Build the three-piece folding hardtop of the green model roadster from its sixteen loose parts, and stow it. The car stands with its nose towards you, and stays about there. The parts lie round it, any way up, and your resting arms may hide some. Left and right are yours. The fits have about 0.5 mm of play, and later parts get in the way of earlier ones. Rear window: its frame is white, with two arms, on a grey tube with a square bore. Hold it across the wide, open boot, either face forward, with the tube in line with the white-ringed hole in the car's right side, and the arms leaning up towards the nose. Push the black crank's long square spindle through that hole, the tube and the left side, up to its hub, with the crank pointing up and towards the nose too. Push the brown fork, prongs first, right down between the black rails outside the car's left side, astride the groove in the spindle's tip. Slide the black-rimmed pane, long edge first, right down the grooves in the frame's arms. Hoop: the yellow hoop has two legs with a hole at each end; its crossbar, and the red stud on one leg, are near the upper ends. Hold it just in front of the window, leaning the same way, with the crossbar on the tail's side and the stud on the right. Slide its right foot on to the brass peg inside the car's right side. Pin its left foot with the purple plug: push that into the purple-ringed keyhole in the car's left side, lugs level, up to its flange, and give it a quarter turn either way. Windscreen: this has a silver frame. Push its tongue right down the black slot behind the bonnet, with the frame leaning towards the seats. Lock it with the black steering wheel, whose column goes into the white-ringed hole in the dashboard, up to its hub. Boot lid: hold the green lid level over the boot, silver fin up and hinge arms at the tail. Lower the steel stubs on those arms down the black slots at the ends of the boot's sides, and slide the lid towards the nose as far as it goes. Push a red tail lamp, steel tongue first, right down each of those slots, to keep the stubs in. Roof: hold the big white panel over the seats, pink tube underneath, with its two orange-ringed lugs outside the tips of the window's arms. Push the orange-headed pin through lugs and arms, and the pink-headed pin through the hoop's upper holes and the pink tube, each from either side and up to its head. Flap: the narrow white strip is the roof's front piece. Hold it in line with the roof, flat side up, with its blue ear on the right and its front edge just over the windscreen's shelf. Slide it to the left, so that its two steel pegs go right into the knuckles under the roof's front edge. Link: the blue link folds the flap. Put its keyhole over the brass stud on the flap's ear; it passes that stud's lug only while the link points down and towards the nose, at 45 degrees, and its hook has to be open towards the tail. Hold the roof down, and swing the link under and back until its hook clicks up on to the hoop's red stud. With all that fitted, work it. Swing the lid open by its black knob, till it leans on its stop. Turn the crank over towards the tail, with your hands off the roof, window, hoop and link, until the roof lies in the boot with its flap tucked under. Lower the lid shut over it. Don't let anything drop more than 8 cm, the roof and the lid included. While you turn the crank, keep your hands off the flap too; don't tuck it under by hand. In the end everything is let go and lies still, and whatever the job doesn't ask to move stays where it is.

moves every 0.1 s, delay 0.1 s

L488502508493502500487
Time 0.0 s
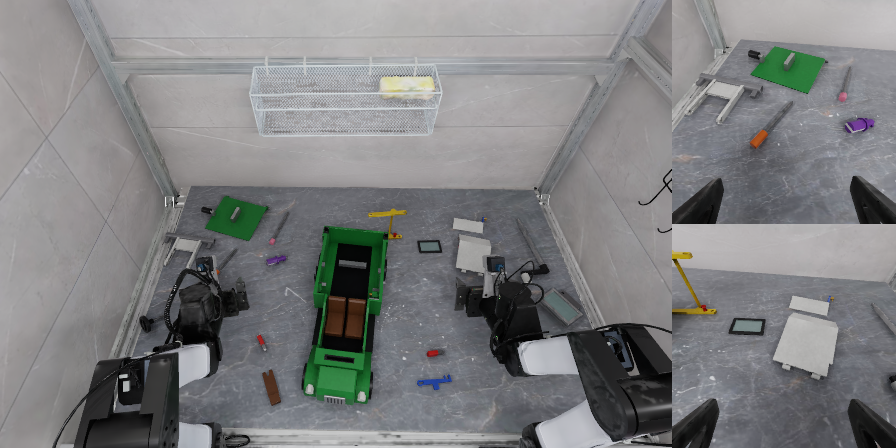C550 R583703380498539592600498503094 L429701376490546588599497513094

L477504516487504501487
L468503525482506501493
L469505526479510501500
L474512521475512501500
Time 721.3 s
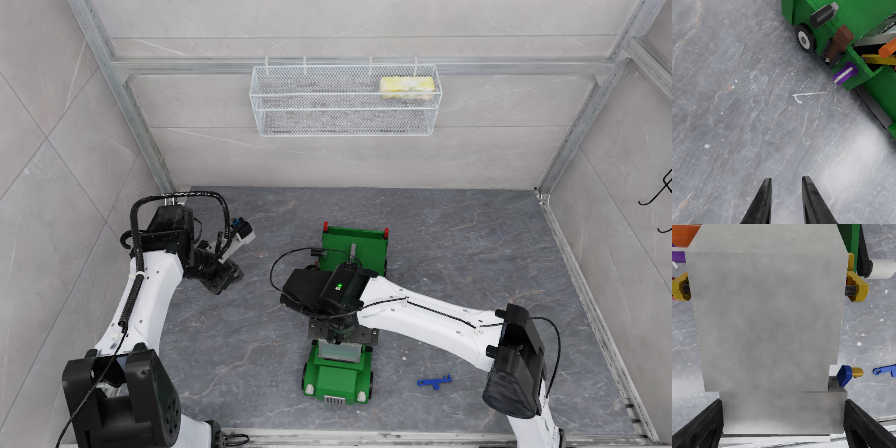C550 R504688340507596528599497485083 L444680370536586537573499432024

R487499499501500504490
R484499499501499506490
R481498500502499507490
R479498500502499508490
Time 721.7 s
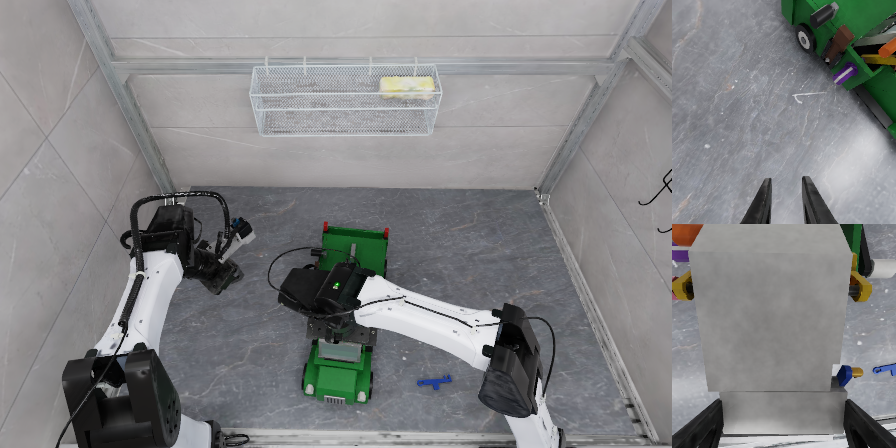C550 R503688340507596528599497484083 L444680370536586537573499432024

R476497501502499509490
R474497501502498511490
R473497501503498511490
R473497501503498511490
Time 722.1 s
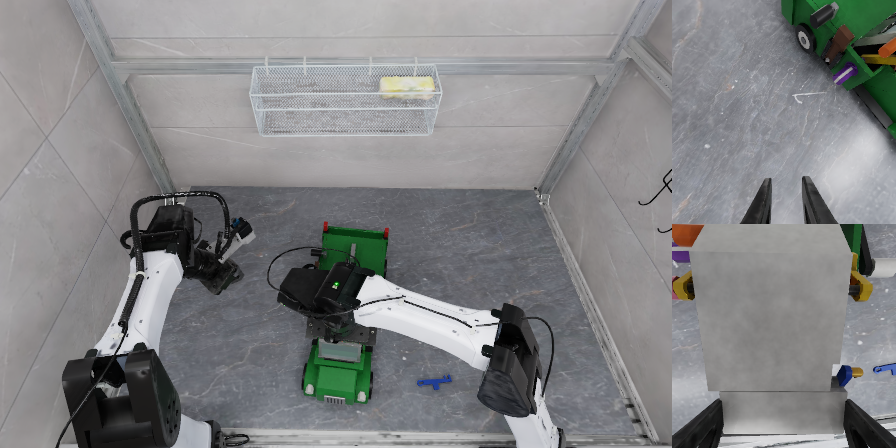C550 R503687340507596528599497484083 L444680370536586537573499432024

R474497501503498511490
R477497501502498509490
R480498500502498508490
R483499500502499507490
R485499500502499506490
R488500499501499504490
R491500499501499503490
R494500498501499502490
R497501498501499501490
R497501498
R497501498
R497501498
R497501498
R497501498
R497501498
R497501498
R497501498
R497499499
R497498500
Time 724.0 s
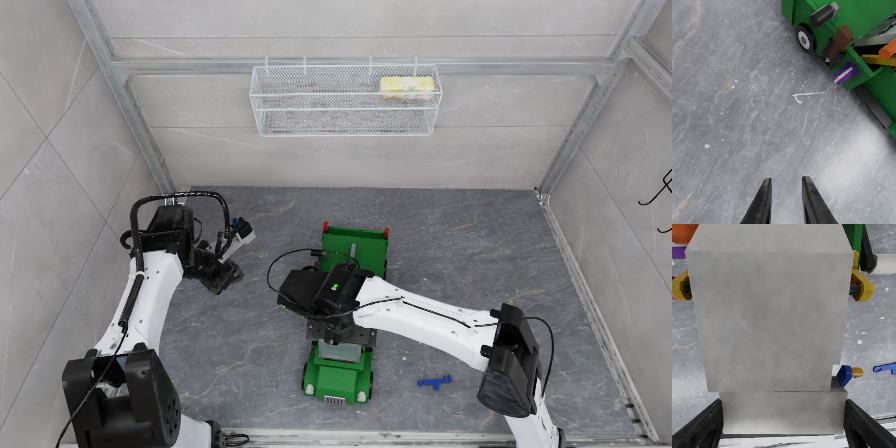C550 R503688340508596528599496484083 L444680370536586537573499432024

R497498500
R497498499
R497498499
R497498500
R497498500
R497498500
R497498500
R497498499
R497498500
R497498500
R497498500
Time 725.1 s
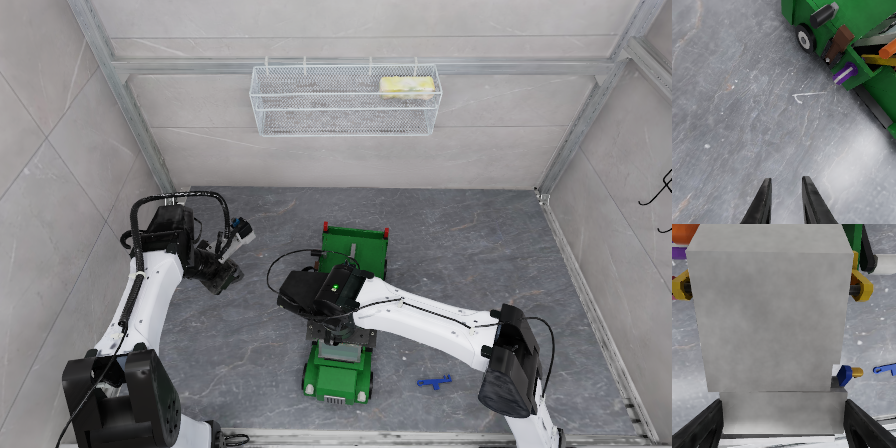C550 R503688340508596528599496484084 L444680370536586537573499432024

R497498499
R497498500
R497498500
R497498500
R497498500
R500497499501500501490
R502495499502501501490
R505494498503501501490
R505494498
R505494498
R504494499
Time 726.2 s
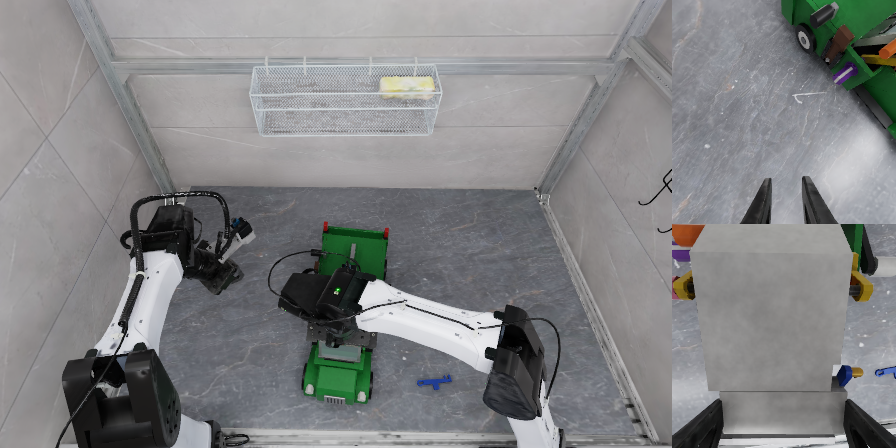C550 R503688340507595530599498485084 L444680370536586537573499432024

R502495499501501501490
R500496500
R500496500
R501496499
